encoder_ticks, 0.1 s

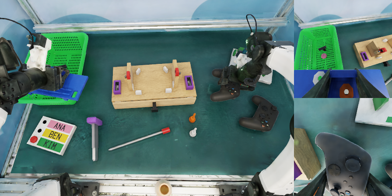R joints -2 111 83 -53 -11 9, 395 -289 68, 15 19 -97, -17 -96 -21, 74. L joints 9 69 65 -40 15 14, 343 317 246, 73 -14 -67, -19 -98 0, 52. Camera 2 6 708, 47 5 -88, 2 -100 -5
2020,3313,2989,1445,1918,2153,74,2149,2829,2785,1589,2216,2203,52

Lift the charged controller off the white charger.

2027,3329,2959,1489,1876,2100,63,2149,2829,2785,1589,2216,2203,46
